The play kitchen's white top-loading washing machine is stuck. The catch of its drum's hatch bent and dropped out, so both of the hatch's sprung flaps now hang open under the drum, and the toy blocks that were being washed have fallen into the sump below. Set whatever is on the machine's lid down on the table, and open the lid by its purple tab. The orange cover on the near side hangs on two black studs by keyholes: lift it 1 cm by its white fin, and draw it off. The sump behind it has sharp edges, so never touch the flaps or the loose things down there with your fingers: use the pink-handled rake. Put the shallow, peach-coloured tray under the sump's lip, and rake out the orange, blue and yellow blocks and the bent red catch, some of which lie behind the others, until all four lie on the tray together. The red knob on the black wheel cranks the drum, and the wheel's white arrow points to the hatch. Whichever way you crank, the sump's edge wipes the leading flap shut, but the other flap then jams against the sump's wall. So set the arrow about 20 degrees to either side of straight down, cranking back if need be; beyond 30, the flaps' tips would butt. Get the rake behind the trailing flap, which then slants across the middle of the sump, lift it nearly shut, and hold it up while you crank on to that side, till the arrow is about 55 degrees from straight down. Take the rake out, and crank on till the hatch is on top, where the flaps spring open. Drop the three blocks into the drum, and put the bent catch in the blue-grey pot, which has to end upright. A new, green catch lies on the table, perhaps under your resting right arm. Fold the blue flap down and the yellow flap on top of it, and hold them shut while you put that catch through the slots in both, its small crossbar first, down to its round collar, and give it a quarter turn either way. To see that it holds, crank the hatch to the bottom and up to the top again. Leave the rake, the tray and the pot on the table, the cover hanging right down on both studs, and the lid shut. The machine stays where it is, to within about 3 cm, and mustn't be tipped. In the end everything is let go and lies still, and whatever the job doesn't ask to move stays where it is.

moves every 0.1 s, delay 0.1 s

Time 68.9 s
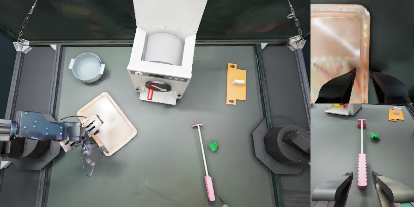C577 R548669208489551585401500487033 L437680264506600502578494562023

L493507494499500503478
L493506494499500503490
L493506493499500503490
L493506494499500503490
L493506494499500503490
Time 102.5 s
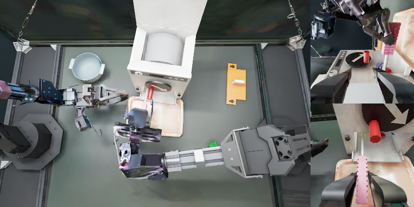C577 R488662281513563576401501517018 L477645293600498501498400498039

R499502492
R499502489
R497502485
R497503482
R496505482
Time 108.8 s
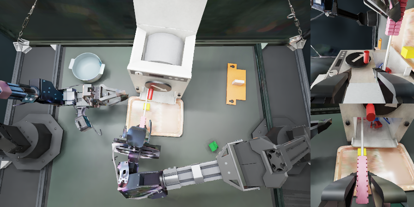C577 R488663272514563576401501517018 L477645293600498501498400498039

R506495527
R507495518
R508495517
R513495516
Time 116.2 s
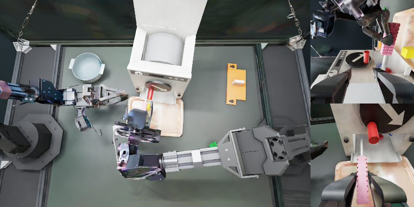C577 R488661281516561577402501520018 L477645293600498501498400498039

R502497504
R502497504
R502497504
R502497504
R502497504
R502497504
R502497504
R502497504
R501498504
R502499503
R501499503
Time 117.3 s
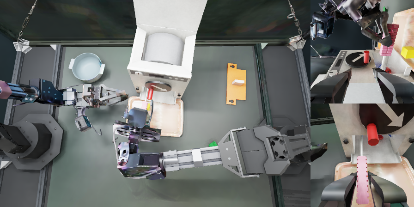C577 R489661282516562577402501520018 L477645293600498501498400498039

hold
R501499502
R501499502
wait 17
R502500500
R504501500
R509501499
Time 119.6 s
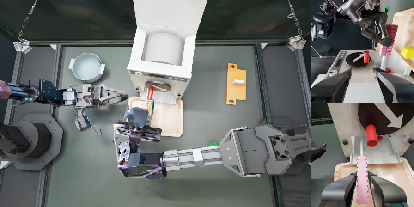C577 R490661282517562577402501521018 L477645293600498501498400498039

R513503497499499500490
R516504496
R518504496
R518506495497499500490
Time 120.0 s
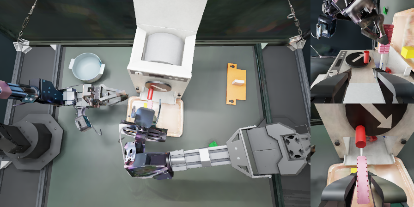C577 R495661282517562577402500521018 L477645293600498501498400498039

R517507496496499500490
R515510496495499500490
R514513496495500500490
R511514496495500499490
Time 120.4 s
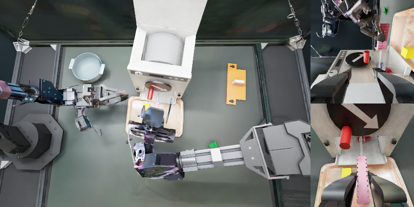C577 R501661281516565574402500521018 L477645293600498501498400498039

R506511496496499499490
R503508498
R501507498
R500506497
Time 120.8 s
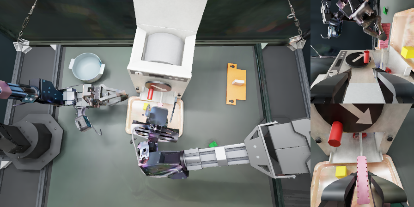C577 R502663280516567573402500521018 L477645293600498501498400498039

R500506498
R500506497
R500506498
R500507498
R500506497
R499506497
R500506498
R500507498
R499506498
R499506498
R498507496
R498509496498499500490
R498509496
R498508495
R499507494
R498507492
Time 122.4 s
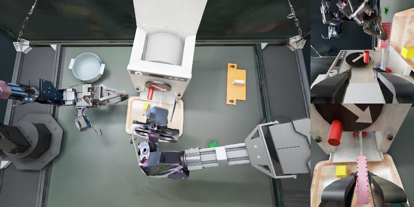C577 R502663280515568572402499521018 L477645293600498501498400498039

R498507488
R497506483
R495506475
R493506469
R493508465
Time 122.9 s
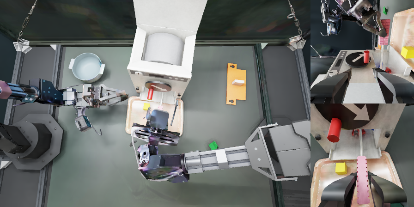C577 R502662276516568572402499522018 L477645293600498501498400498039

R492508463
R492509461
R493509461
R494509461
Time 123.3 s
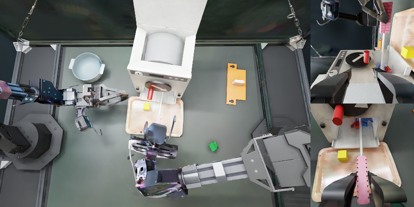C577 R500662265515568572402499522018 L477645293600498501498400498039

R495509461
R495509460
R496509460
R498509460500498498490
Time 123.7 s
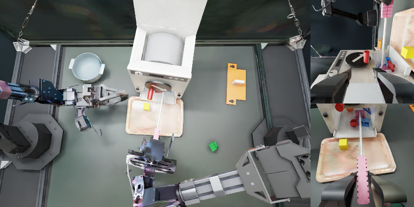C577 R499662255516568572402499522018 L477645293600498501498400498039

R498509460
R498509460
R498509461
R498509461
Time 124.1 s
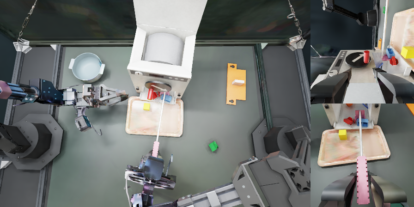C577 R499662244516567572402500521018 L477645293600498501498400498039

R497508461
R497508463
R498508465
R499509472
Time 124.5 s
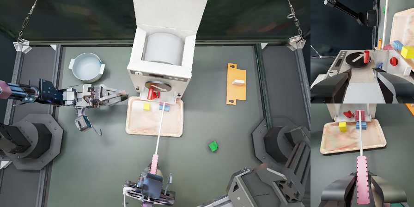C577 R498662233516567572402500522018 L477645293600498501498400498039

R499509478
R499509485
R499509489
R499509491
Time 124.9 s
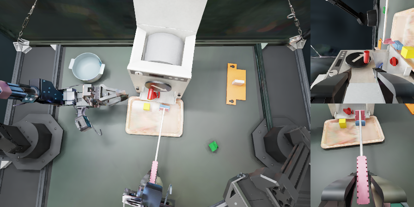C577 R497662230516567572402500522018 L477645293600498501498400498039

R500509490500497499490
R500509491500497499490
R500509491500497499490
R500509492500497498490
R500509492500497498490
R500509491
R500508491
R500509491
R500509491
R499508491
R499508492
R500509491
R500508492
R499508491
R499509492
R500508492
R500508491
R500508498
R501507504501498499490
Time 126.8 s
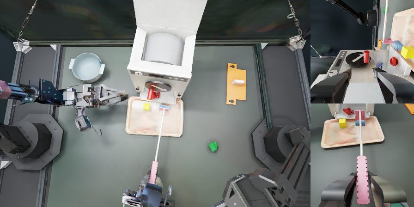C577 R498662230516567573402500522018 L477645293600498501498400498039

R502505518501499499490
R502501529501500499490
R503500539
R505502544
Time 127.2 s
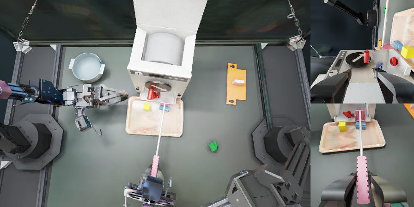C577 R499663239517565574402501522018 L477645293600498501498400498039

R500504539
R496505532499499500490
R485506520498499500490
R476507510497498500490
